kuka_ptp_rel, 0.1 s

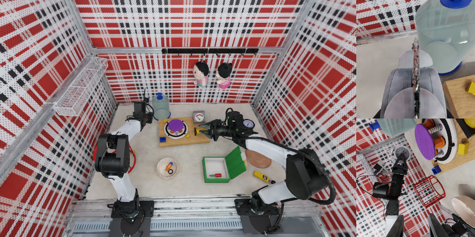R joints 21 84 51 6 -42 93, 339 -50 204, 37 87 -34, -46 -15 -87, 31. L joints -4 101 69 -5 -2 7, 505 277 148, 80 -1 -61, -11 -99 -12, 49. Camera -140 91 837, 66 -2 -75, -2 -100 1

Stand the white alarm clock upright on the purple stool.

R: GRIP(32.1)
L: PTP_REL {A1 0.00, A2 0.18, A3 1.61, A4 -2.99, A5 2.99, A6 2.26}
L: GRIP(36.2)
